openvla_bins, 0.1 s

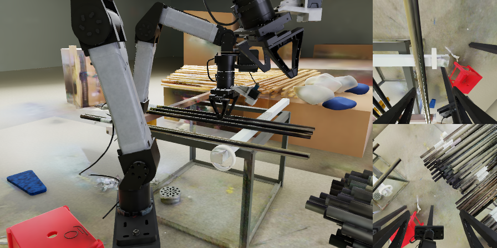R 166 -103 527, 45 83 34, 19 29 -94, 95. L 127 -34 968, 0 96 28, -48 24 -84, 70. Camera 354, 0 -96 -29

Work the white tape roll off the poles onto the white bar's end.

done
